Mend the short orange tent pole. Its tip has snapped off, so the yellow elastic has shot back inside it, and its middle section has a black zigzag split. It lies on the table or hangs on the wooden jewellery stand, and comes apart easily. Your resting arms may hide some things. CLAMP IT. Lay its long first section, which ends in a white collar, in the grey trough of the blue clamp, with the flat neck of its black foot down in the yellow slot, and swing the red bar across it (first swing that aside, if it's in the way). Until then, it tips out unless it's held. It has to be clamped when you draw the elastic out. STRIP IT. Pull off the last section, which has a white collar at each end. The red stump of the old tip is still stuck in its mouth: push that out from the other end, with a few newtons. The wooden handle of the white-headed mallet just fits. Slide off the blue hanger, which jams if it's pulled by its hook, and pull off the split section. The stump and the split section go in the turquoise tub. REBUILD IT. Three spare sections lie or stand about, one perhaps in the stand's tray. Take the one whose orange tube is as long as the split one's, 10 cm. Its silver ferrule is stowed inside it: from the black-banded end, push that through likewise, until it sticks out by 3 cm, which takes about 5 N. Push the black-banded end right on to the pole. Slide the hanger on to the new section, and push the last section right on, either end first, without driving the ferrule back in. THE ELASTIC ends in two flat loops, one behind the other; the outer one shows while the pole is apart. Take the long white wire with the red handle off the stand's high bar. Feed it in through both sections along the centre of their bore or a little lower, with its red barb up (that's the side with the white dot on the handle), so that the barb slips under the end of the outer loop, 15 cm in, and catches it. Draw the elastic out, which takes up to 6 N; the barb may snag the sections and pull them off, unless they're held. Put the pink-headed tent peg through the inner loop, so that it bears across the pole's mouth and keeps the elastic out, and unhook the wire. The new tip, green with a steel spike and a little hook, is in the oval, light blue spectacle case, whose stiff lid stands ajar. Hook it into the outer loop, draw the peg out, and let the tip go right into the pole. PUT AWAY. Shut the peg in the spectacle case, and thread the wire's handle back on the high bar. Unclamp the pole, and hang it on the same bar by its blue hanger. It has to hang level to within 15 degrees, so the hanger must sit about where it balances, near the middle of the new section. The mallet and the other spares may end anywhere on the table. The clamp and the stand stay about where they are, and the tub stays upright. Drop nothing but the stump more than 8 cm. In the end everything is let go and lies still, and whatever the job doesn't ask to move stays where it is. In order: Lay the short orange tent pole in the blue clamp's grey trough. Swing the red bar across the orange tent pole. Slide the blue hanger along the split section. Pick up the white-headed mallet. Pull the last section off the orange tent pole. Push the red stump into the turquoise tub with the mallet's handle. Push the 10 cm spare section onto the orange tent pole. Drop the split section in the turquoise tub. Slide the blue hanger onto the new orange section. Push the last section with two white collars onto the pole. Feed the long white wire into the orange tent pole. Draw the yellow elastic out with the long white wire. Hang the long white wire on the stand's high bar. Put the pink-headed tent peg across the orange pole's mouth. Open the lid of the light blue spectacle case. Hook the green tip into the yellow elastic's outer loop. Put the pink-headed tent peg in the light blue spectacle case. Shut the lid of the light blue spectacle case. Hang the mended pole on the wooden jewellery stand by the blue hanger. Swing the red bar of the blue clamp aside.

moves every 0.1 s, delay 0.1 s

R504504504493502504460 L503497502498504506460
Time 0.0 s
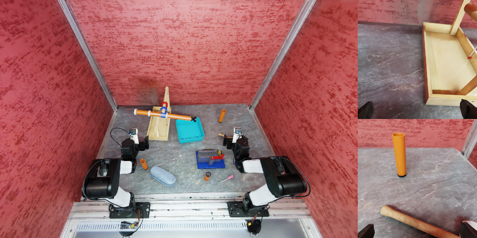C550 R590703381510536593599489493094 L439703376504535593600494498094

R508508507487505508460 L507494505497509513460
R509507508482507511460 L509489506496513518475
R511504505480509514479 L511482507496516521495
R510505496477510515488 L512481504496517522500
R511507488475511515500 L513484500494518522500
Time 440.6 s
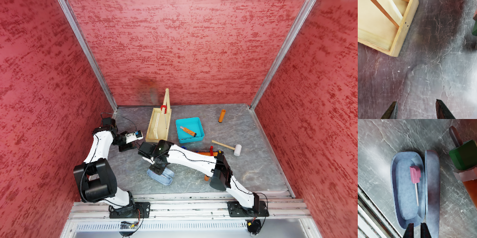C550 R477699323489599505545500589008 L433692358537587532530521407042

R500498501
R499498501
R499498501
R499498501
R499498501
R499498501
R500498501
R499498501
R500498501
R499498501
R499498501
R499498500
R499498500
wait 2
R502501506
R505503512
R506505515
R508505517
R506503516
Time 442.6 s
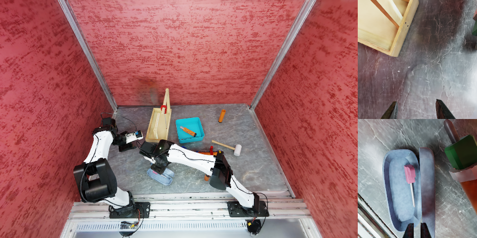C550 R479702326490599505546500589008 L433692358537587532530521407042

R505503513
R502501507501498502500
R500500504501498503500
R499499501501498503500
R499502500501498503500
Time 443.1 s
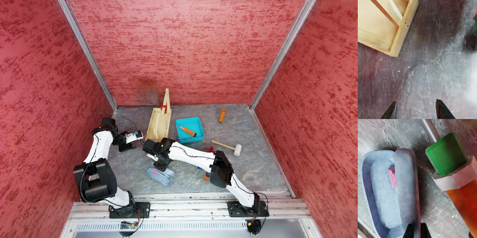C550 R480706329491599506547499589008 L433692358537587532530521407042

R499501500500498502500
R499501500
R496501495
R494501490
R492501487
R491501486
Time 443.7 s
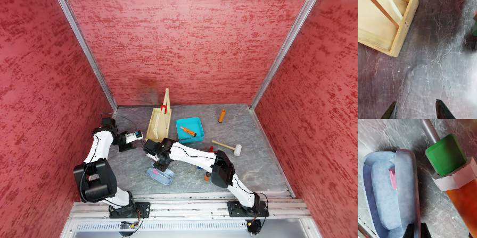C550 R480706329490599506546499589008 L434692358537587532530521407042

R490501483
R490502483
R491504484
R492505486
R492507486
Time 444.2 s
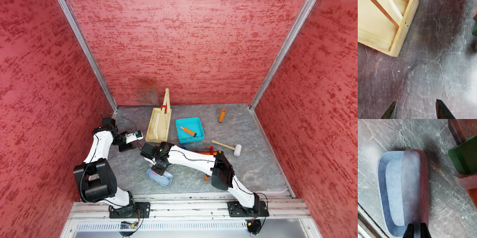C550 R477705324488599506545500589008 L434692358537587532530521407042

R491509486
R491511486
R491513487
R491515487
R491517487
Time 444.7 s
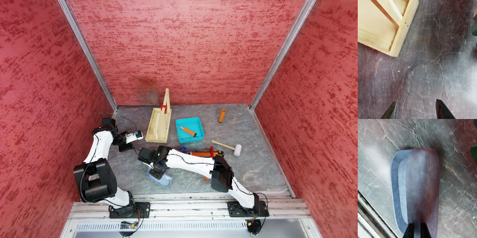C550 R475705319488599506545500589008 L434692358537587532530521407042

R491519488
R492521489
R494524491
R496525492
R498521493
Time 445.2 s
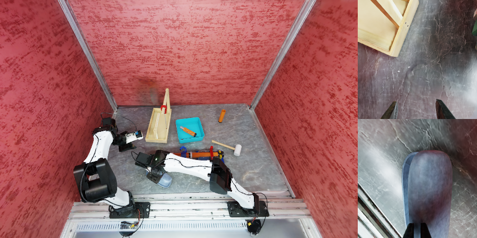C550 R472708315487599506545501589008 L434692358537587532530521407042

R498515494
R500506498
R502498502
R503497505
R505498506
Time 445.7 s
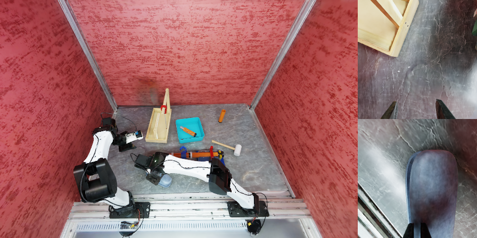C550 R471708315486599506545501589008 L434692358537587532530521407042

R507502506
R509503509500499497500
R508502510
R506502507
R505502503
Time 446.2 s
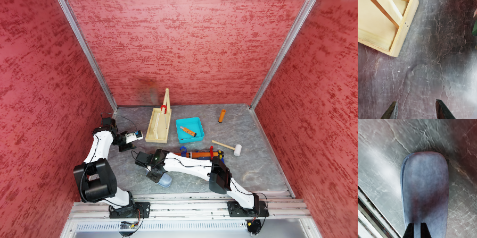C550 R472707317487599506546501589008 L434692358537587532530521407042

R504502501
R504502500
R504502500
R504502500
R504502500
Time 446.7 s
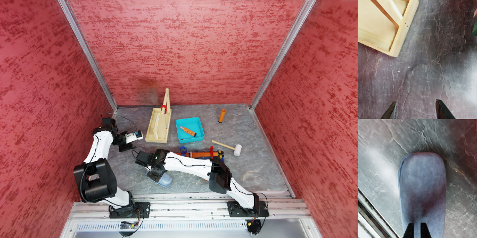C550 R473707317487599506545501589008 L434692358537587532530521407042

R503502500
R503501500
hold
hold
hold
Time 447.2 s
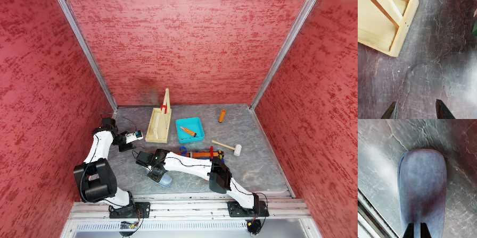C550 R474708317489599505544500590008 L434692358537587532530521407042

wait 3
R500504503
R501508506
R500511504
R496511502
R492509498
R491508497501499503500
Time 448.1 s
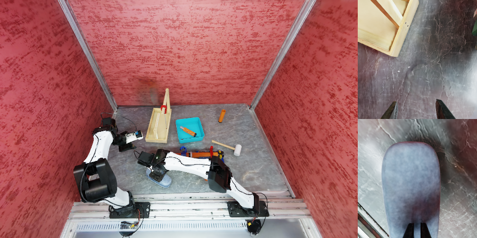C550 R476712318491599505545500589008 L434692358537587532530521407042

R490508496501500503500
R490509495
R490511493
R490513492
R492511493
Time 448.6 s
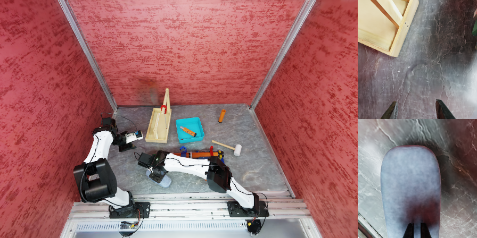C550 R475715318490599506545499589008 L434692358537587532530521407042

R492508495
R497508497
R501508499
R502508499
R504508499
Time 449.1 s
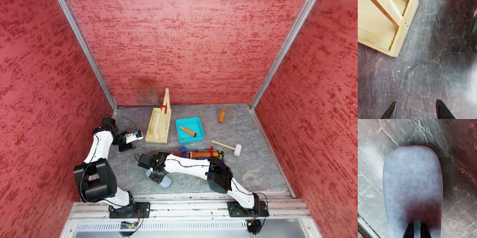C550 R474715318488599507545499589008 L434692358537587532530521407042

R506508498
R508508498
R510508498
R513508499498500497500
R513508500498500497500
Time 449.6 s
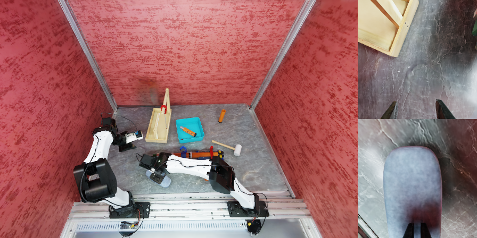C550 R475715318485599508545500589008 L434692358537587532530521407042

R512508499498500497500
R509508498498500497500
R508509498498500496500
R507509497498500496500
R507509497498500496500
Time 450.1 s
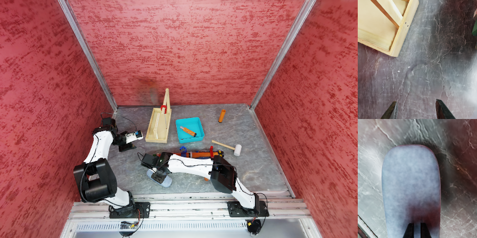C550 R476715318485599507545500589008 L434692358537587532530521407042

R506508498498500497500
R506508498498500497500
R506508498498500497500
R505508498499500497500
R505507498499500497500
R505508498499500497500
R505507498499500497500
R503500497499500497500
R500493496499499497500
R493491492499499497500
R483489489
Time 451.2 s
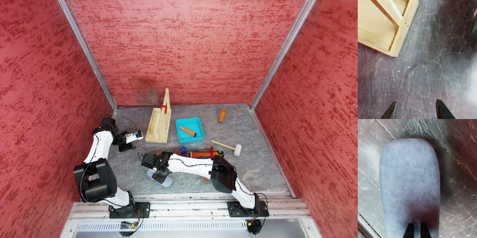C550 R478715318490599505545500589008 L434692358537587532530521407042

R471489485
R467491479
R465494475501500503500
R466497476
R474503484501502502500
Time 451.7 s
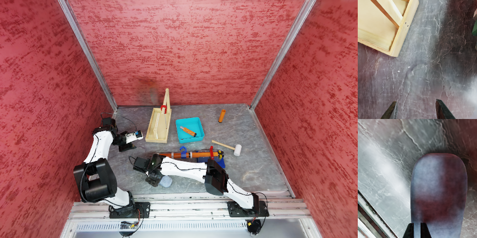C550 R469714311490599504542500591008 L434692358537587532530521407042

R482508491501503502500
R490513498501503502500
R490515502502503503500
R490516503502503504500
R489514504502502506500
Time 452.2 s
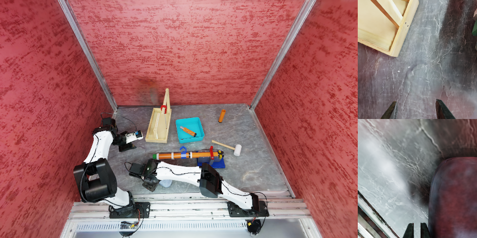C550 R468720309494600504544499590008 L434692358537587532530521407042

R490507506502502507500
R490498507503501508500
R490490509503501508500
R494490511503501508500
R497491513502501507500
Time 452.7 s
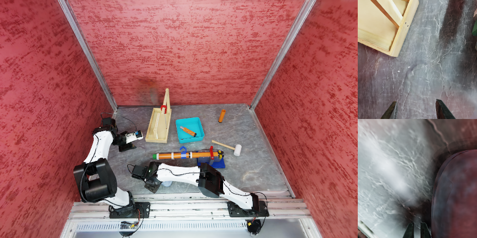C550 R469724309493600503544500590008 L434692358537587532530521407042

R499491514503501506500
R495487508503501505500
R490484500503500505500
R488477497503500505500
R488469497503500505500
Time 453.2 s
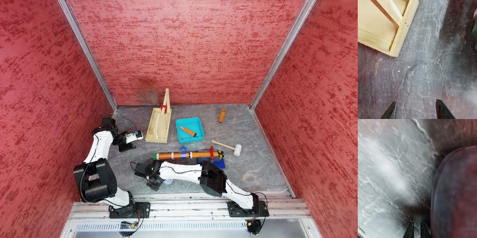C550 R471724311493600503545500589008 L434692358537587532530521407042

R487460499503500505500
R486455498503500506500
R487455497502500506500
R491459496502500504500
R493469496502500504500
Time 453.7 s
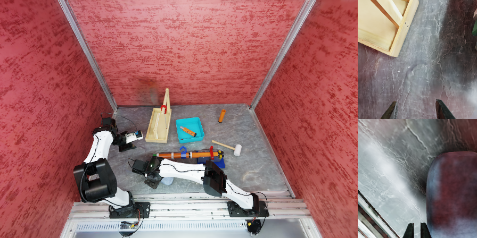C550 R470713311491600504545500589008 L434692358537587532530521407042

R493480496502500503500
R494491496
R492491496502500503500
R489491497502500505500
R488492497502500505500
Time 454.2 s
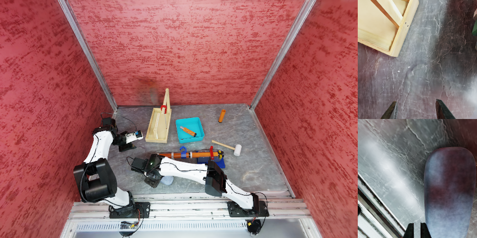C550 R471710311493600504545499589008 L434692358537587532530521407042

R488491498502500505500
R489492500501500505500
R493496501501501503500
R497501502
R499502501
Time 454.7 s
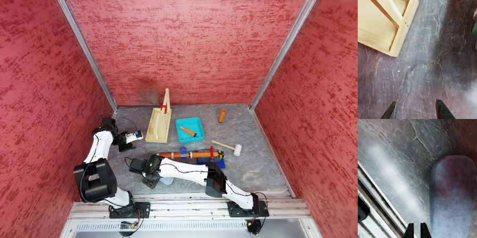C550 R468707310489599506545500590008 L434692358537587532530521407042

R500502501
R500502501
R501502500
R501502500
hold
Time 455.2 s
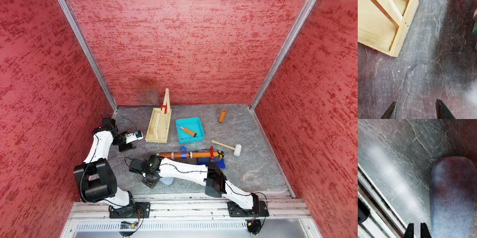C550 R468708310488599506545500589008 L434692358537587532530521407042

hold
R512492505502496499526 L510500500498495501522
R524484510503492499526 L520501500496490501522
R534475514505489499515 L528501499494486502512
R537460516506486502500 L529501499493482502500
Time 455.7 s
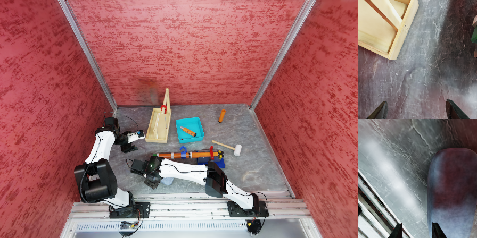C550 R475710310495600505540497591033 L439692358536588530533518408063

R535452518508485505500 L526501500493479503500
R536457514508484504500 L523502501493478503500
R538466511507483502500 L523503501493477503500
R540473510507483500500 L522502502494476503500
R541477510506484500500 L522502502494476504500
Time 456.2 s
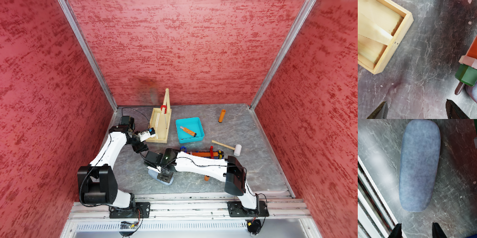C550 R490698316492599511526491596034 L453692357529592527550510414063

R541476512506483500500 L522501503495476504500
R541475513505483500500 L522500504495475504500
R538476513504483500500 L521499507495476503500
R539476514503482500500 L522499508495476503500
R541477514501482499500 L523502507494476504500
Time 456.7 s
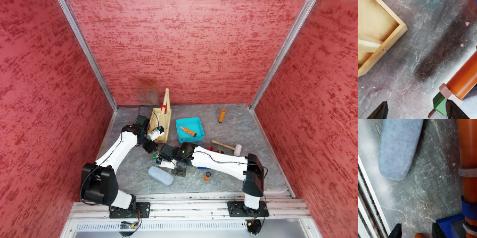C550 R505692322492599514509486599034 L465692356521595525567505426063

R542477513500481498500 L523503504494477504500
R543477510499480498500 L523502504494477504500
R544477506498479498500 L522502504494476504500
R545478503497479498500 L523501505494477504500
R546477499496478498500 L523502504493477505500
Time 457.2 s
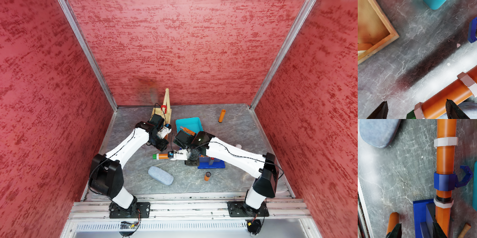C550 R520684332492599515492484598034 L478692356514597520582500442063

R546478496496478499500 L523503502493477505500
R545479492495477499500 L522503502493477505500
R546481493496475499500 L526504500493476505500
R546484495496473499500 L530504500492474506500
R535489493497477499500 L522505500494479506500
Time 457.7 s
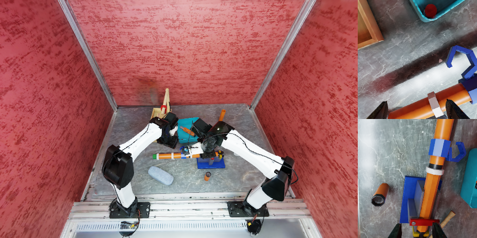C550 R537677336491599512471486595034 L492692356509599513593497463063

R530495498497476498500 L523506499493477506500
R527501504498474498500 L524505497491475507500
R524509514498472497500 L530504500491473507500
R522514520498474496500 L530506497491475507500
R513517518498476495500 L520508493491478508500
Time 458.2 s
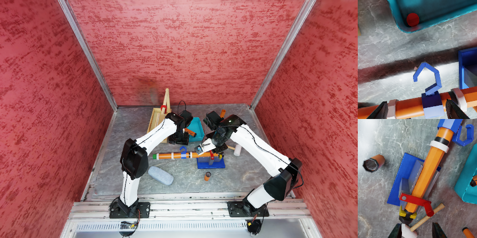C550 R548678344494599509449489585034 L507692357505600506599496487063

R508514516498479497500 L507507493493484507500
R506508514500483499500 L498506494495489506500
R507505512501486500500 L493506495496494506500
R506503509501488500500 L494505498498496505500
R505503506500490499500 L496505500499498504500
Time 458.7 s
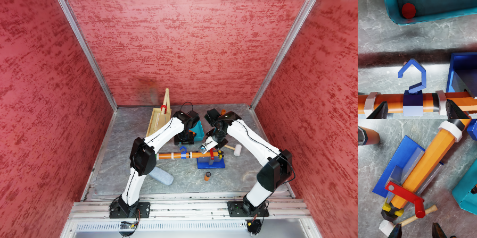C550 R551683351496600508434491574034 L510692356502600501600498500063

R505503504499492499500 L497506500499498504500
R505503504499493499500 L497506501499499503500
R505502504499494499500 L497504502
R505501504500494500500 L498502501
R504500503500495500500 L498500501
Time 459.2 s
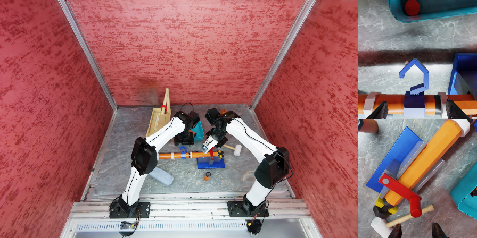C550 R552686354497600507429493570034 L510694355499600498600501501063

R504499500499496500500
R503498498499497500500
R502498497
R502497497
R502497496
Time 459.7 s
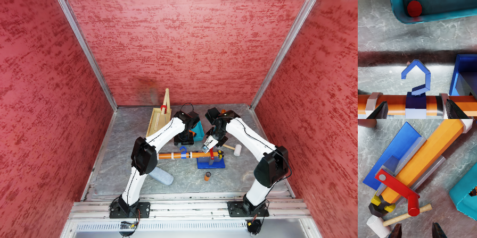C550 R552686355497600508427493568034 L509694356498600499600502501063

R502497496
R502497496
R501497496
R500498496
R499498497
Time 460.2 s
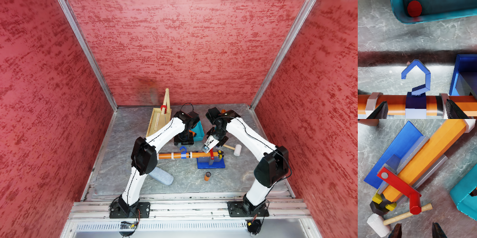C550 R553686355498600507426494567034 L509694356498600499600502501063

R499498498
R499498498
R499498499
hold
hold
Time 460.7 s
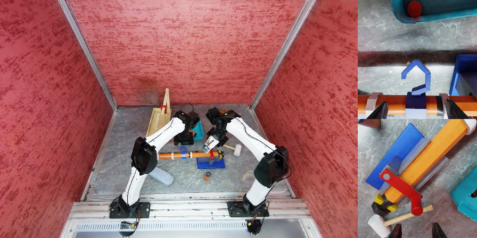C550 R553686355497600506426494567034 L509694356498600499600502501063

R499505500 L504507506503501498500
R498513500 L508514512506501497500
R497520500 L507518510506501497500
R497525501 L505516509506502497500
R497525504 L503512506505502498500
R496524505 L503506504504501498500
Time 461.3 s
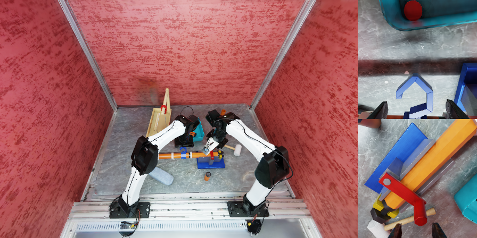C550 R553691354497600506426494567034 L509704356498600500600502501063

R496519504 L504498504504501497500
R496513504 L503498504504501497500
R497509503 L502499503503501498500
R497507502 L502498502503501498500
R498507500 L501497501503501498500
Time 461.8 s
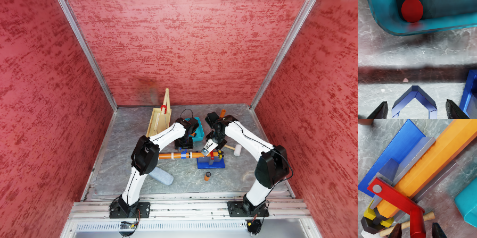C550 R553694355497600508426492567034 L510707357498600501600502501063

R498507499 L499498500502501499500
R499507499 L498498498501501500500
R499507499 L499496499
R499505499 L499495500
R499503500 L500493500
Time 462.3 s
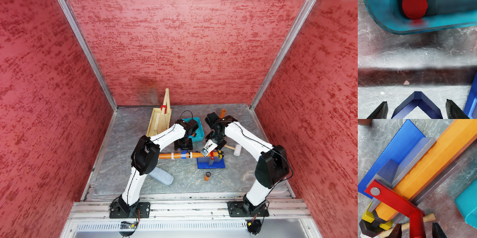C550 R552695355497600507427493567034 L509710356497600499600503501063

R499502500 L501491502
L501490502
L501490502502501499460
L501490501502501499460
L501491501502501499460
